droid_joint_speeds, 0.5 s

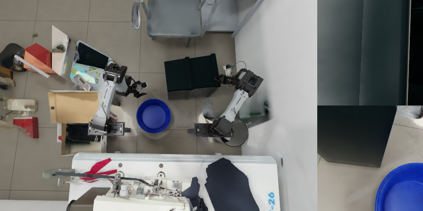R joints 168 176 67 46 43 52, -314 -122 435, -18 74 -65, 97 24 1, 72. L joints 145 187 123 -34 -48 -38, -415 448 434, -35 -66 -66, -13 73 -67, 36. Camera 18 -6 1705, -16 0 -99, -2 100 0

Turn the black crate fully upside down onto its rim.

[0.00, 0.00, 0.00, 0.00, 0.00, 0.00, 0.21, 0.01, -0.23, -0.58, 0.52, 0.02, 0.24, 0.70]
